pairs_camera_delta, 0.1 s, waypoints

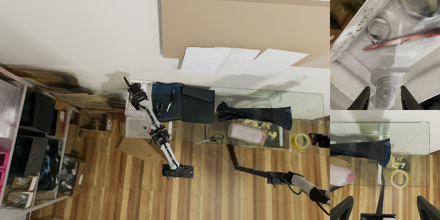R 845 139 1175, 2 -29 96, 100 5 0, 94. L -173 -40 1462, -16 15 98, 75 -63 22, 45. Camera 1499, 0 -19 -98

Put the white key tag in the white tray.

R: position x=+0 y=+0 z=+0 | L: position x=+0 y=+0 z=+36 rotation rx=+0.4 ry=-0.4 rz=+0.5 grip=-45
